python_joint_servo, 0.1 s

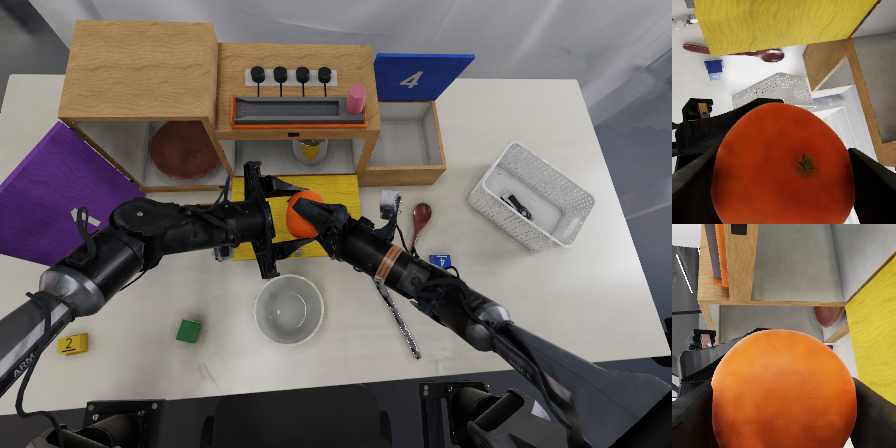R joints 31 93 -34 -33 -47 108, 319 -17 199, 58 78 -22, -11 -19 -98, 65. L joints -24 96 -57 -84 44 -54, 320 -8 200, 24 -84 -49, 96 14 23, 67. Camera 150 -6 707, 29 -10 -95, -5 -99 9
right.servo_j([0.545, 1.625, -0.587, -0.569, -0.815, 1.884])
right.gripper.move(0.065)
left.servo_j([-0.414, 1.667, -0.991, -1.461, 0.760, -0.939])
left.gripper.move(0.067)

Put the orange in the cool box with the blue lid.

right.servo_j([0.545, 1.624, -0.587, -0.569, -0.813, 1.884])
right.gripper.move(0.060)
left.gripper.move(0.064)
